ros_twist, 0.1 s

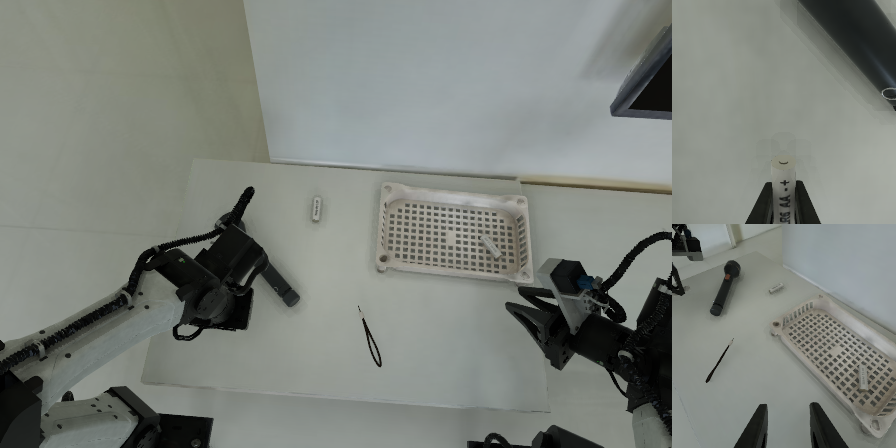R 209 -236 197, 56 68 -48, 76 -65 -2, 28. L 201 201 51, 17 -1 -99, -3 -100 0, 14. Camera -45 18 874, 46 2 -89, 8 -100 2

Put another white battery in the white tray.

right_twist: {linear: {x: 0.000, y: 0.000, z: 0.000}, angular: {x: -0.02, y: 0.01, z: -0.02}}
right_gripper: {position: 0.028}
left_twist: {linear: {x: 0.003, y: -0.002, z: 0.006}, angular: {x: 0.00, y: 0.00, z: 0.00}}
left_gripper: {position: 0.009}
